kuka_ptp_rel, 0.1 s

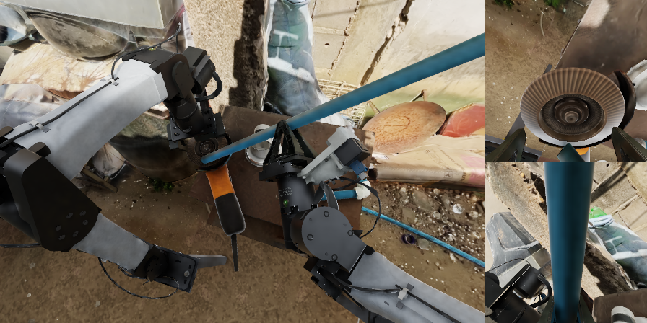R joints 65 96 49 59 45 38, 299 42 279, 94 32 14, 32 -63 -71, 20. L joints -10 102 85 -75 0 -38, 314 254 120, -4 0 -100, 47 -88 -2, 86. Camera 94 23 615, 35 21 -91, 25 -96 -13

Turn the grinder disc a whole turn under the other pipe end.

R: GRIP(0.0)
L: PTP_REL {A1 -0.08, A2 -0.16, A3 -0.21, A4 0.25, A5 -0.18, A6 -9.85}
L: GRIP(86.5)
